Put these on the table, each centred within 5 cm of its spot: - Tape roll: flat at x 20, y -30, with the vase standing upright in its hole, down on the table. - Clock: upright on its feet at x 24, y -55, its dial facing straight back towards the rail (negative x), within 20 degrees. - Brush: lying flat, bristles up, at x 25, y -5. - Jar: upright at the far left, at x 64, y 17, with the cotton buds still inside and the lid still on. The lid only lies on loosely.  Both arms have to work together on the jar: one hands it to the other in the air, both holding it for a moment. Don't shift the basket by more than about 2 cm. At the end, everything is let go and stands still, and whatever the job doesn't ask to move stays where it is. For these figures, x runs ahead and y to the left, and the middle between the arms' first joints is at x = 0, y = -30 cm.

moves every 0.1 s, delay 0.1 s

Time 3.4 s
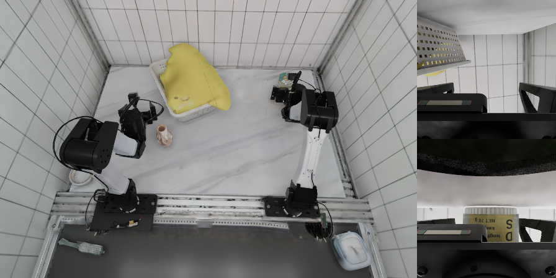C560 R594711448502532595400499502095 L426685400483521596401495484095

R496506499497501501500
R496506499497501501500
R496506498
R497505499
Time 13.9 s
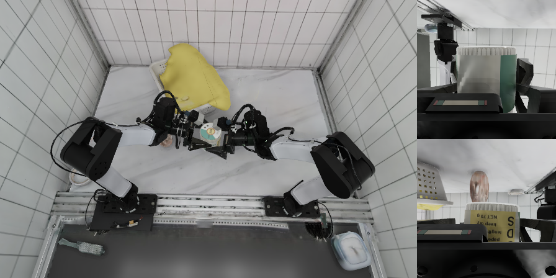C560 R499681356407532516483499401095 L501674354597517481519503598075

R544510470483493494500 L501498503
R550506467481494497500 L501498504
R552505475476501501500 L493496511498494502490
R552505482471507504500 L486494518494488504490
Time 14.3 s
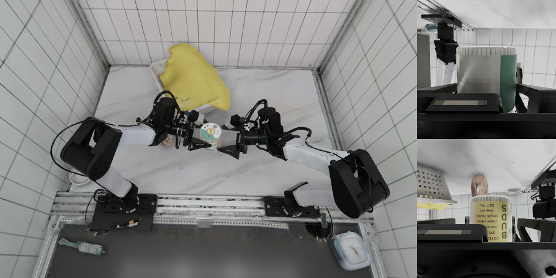C560 R511677354407534515481494402095 L501674354597517481519504598075

R550511488465514507500 L471482532494480504490
R547515492461518509500 L459469543495474503490
R544520490457520510495 L448461554499469502490
R542521490455522512495 L443457561501467501490
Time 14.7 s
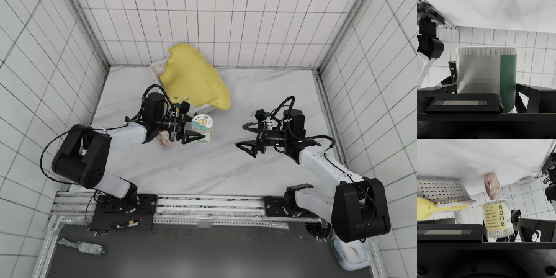C560 R529675356409530529463473411094 L492668363598519499500507600074

R540521487456523514494 L438460565503465500490
R539521485456524515500 L435464566504465500490
R537521485457524517500 L432470567505465500490
R535520485459524519500 L430471568506465500490
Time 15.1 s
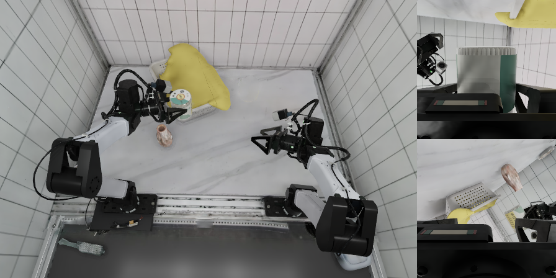C560 R545677357417531547444444439088 L473658383592518534465502594074

R532520483460525521495 L428477569507465500490
R530518482462525522495 L427483571507465500490
R528517482464526524495 L426491571506465499490
R528516482466526525500 L425493571507465500490
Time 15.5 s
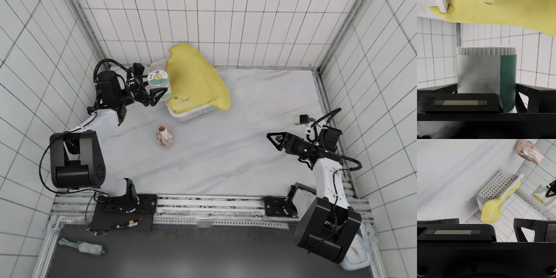C560 R560680356431535563441423477083 L451655403575518563436500576075

R527513483469527526500 L424496570508466500490
R526511484471527526500 L424499569508466500490
R525508484473527527500 L424504568508466500490
R526506485474527527500 L424508566508466500490
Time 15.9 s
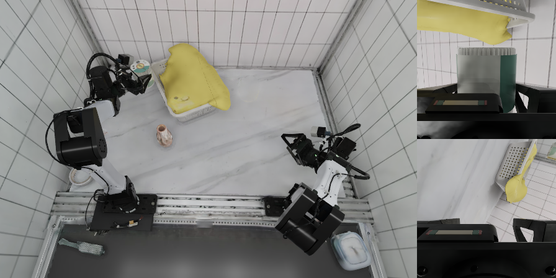C560 R573683353447539575456411515081 L431661423552519583415500553075

R527507483475528528494 L424513563507466500490
R526509482475529528494 L424516561507466500490
R524510480476529529494 L424521558506465500490
R523509479478529530500 L424524555506464501490
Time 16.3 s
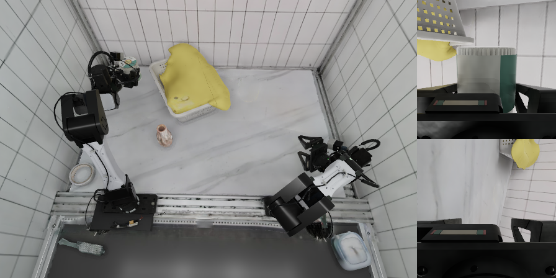C560 R586684350465545582484410542075 L412675443526521594403500526075

R523509478479529531500 L427525551507465501490
R521508477480529531500 L430525548508467501490
R519509475482529533495 L445523538509475501490
R518509473483530533495 L460521528510482501490
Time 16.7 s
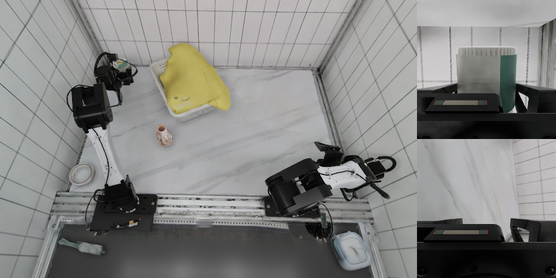C560 R598686344483552583520419555072 L395691459499524597400500499075

R517508471485531534495 L476519515508489501490
R515508471486531534500 L487517509506494500490
R513507470487531534500 L491501506506496501490
R511508469489531535500 L491494505505496501490
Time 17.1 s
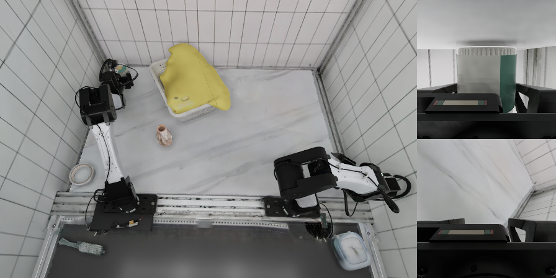C560 R609688334499560580556434550067 L390703464491523597400499491075

R509508467490532535500 L492494504504496500490
R507508466492533536500 L492494503504496500490
R505507465493533536500 L492494503504496500490
R504507464495533536500 L492494503504496500490
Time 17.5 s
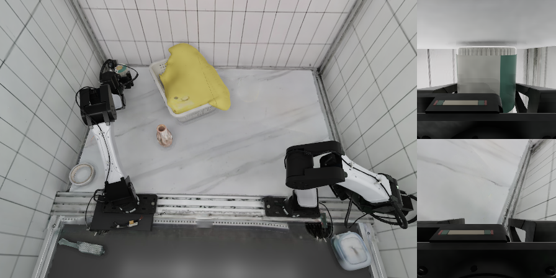C560 R617690322511569572584455530067 L390703464491522597400499491075

R502507463496534536500 L492494503504496500490
R499507463497534536500 L494494502503497500490
R497507463499534535500 L495494501503498501490
R495507463500535535500 L497494501
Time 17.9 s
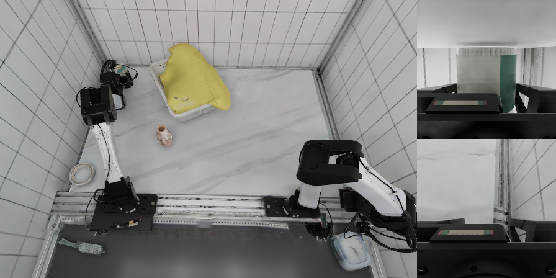C560 R624691308519576562597478497067 L389703465488521597401500488075

R492507462501535536500 L498495501
R491507462502535536500 L500496501
R488508461503536536500 L501497501
R486508461503536536500 L502499501
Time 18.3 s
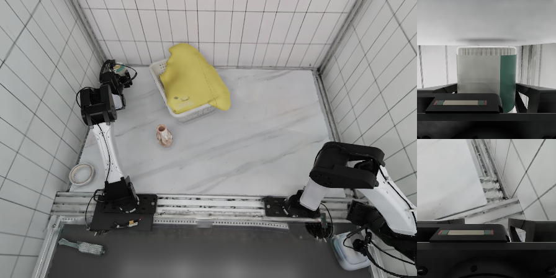C560 R627693292522583552592500461067 L388702465487519597401500487075

R482508460504536536500
R481508460505536536500
R477509459505536537500
R475509460505536537500
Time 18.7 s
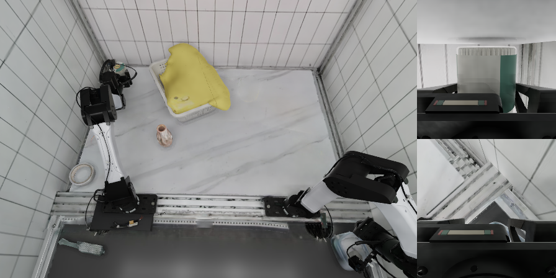C560 R628695273520589541569517429067 L388701465487518597401500487075

R473509460505536536500
R471509461505536535500
R472509468506531531500
R474509475508527527500
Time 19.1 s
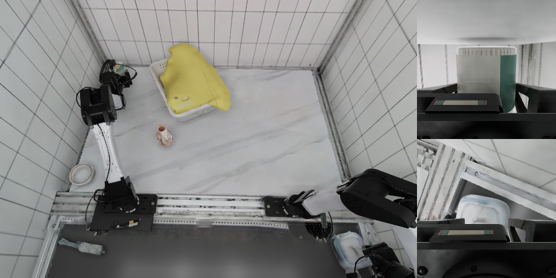C560 R626697254513594532533527409067 L388702465487518597401500487075

R478507490509518521500
R482506500510512515500
R483504512511507512500
R484503517512504511500
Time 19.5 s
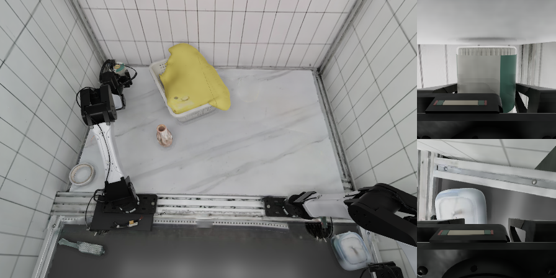C560 R624699243510595528512527405067 L388702465487518597401500487075

R484503519512502510500
R484503519512501510500
R483503520512501510500
R484503520512501510500
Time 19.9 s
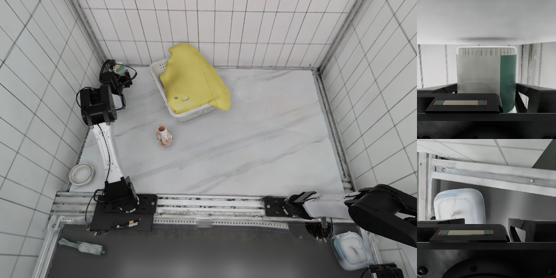C560 R624699243509595529510528405067 L388702465487518597401500487075

R485502519511501509500
R487499515509501507500
R490497512506500505500
R493497509504500503500
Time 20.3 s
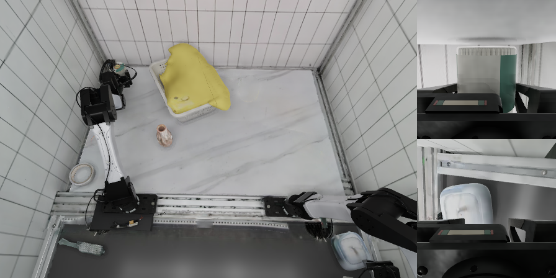C560 R622700246504593536508535407067 L388702465487518597401500487075

R496498506502500502500
R499499503
hold
hold
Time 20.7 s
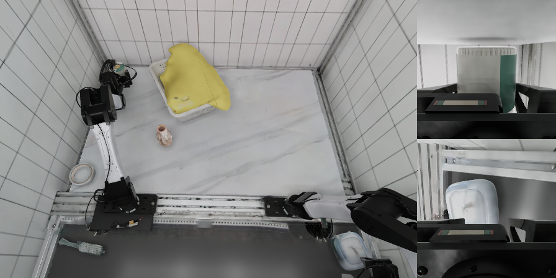C560 R620700248502592538506538408067 L388702465487518597401500487075

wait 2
R500503506507499499500 L500504499
R500507512514499500500 L500509498
R499512514519498500500 L500508499500500500522
R500514512521499500500 L500506500500500500522
R501514509520499499500 L500502500500500500520
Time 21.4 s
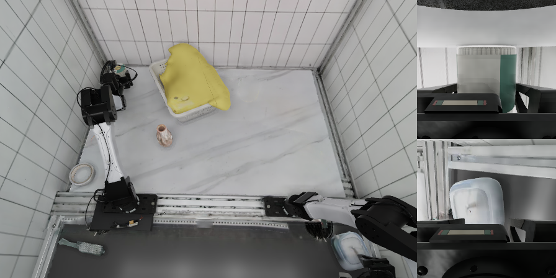C560 R619703250499587549506549413067 L388703465487518597401500487085

R502514507519499499500 L500504500
R502513504515499498500 L502497490501500500500
R502512502511500499500 L504487480503501501500
R501506502507500498500 L507487462500500500500
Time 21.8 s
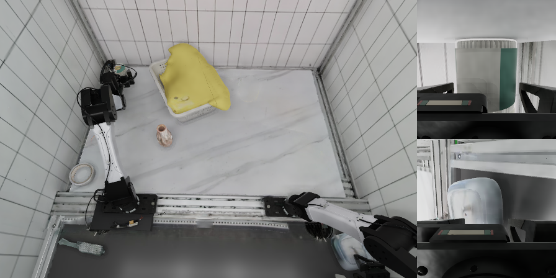C560 R620709251498578562506562422067 L388702465487516598401499487095

R501500502504500498500 L507480450498499499500
R501497503504501498500 L502478438491495496496
R501497503503501499500 L496483429485490493500
R501497503503501499500 L491498415476484489485
